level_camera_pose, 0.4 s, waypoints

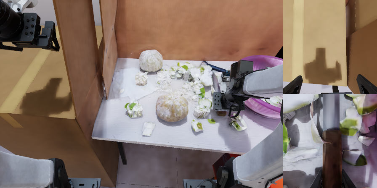R 325 545 395, 15 91 39, 98 -10 -15, 32. L -268 245 366, 0 88 48, 100 1 -2, 95. Camera 568, 0 76 64, 100 0 0
R581636349515591539598490485032 L433561341500588548600501498095

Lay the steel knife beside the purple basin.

R580624347515591539598490485000
